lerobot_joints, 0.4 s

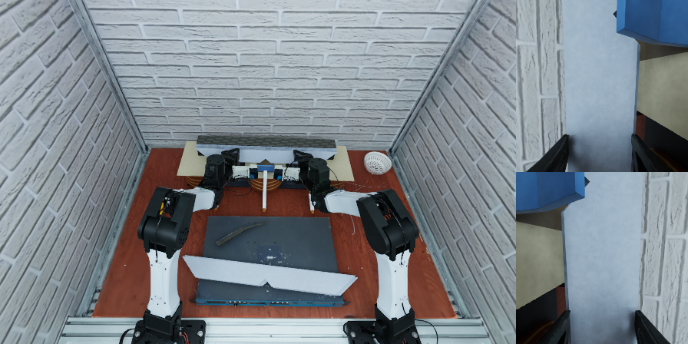R joints 23 122 72 36 5 -84, 556 -87 141, 93 29 -23, 24 -1 97, 59. L joints -15 121 70 37 6 87, 564 137 140, 91 -35 -23, -25 0 -97, 59. Camera -118 64 890, 63 -1 -78, 0 -100 1
{"right_j1.pos": 23.1, "right_j2.pos": 121.9, "right_j3.pos": 72.1, "right_j4.pos": 36.5, "right_j5.pos": 5.3, "right_j6.pos": -84.1, "right_grip.pos": 64, "left_j1.pos": -14.8, "left_j2.pos": 120.7, "left_j3.pos": 69.9, "left_j4.pos": 36.9, "left_j5.pos": 5.9, "left_j6.pos": 87.0, "left_grip.pos": 64}

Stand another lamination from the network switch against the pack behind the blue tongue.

{"right_j1.pos": 23.2, "right_j2.pos": 121.8, "right_j3.pos": 72.2, "right_j4.pos": 35.7, "right_j5.pos": 6.2, "right_j6.pos": -84.0, "right_grip.pos": 46, "left_j1.pos": -15.0, "left_j2.pos": 120.7, "left_j3.pos": 69.7, "left_j4.pos": 36.7, "left_j5.pos": 5.1, "left_j6.pos": 87.8, "left_grip.pos": 45}
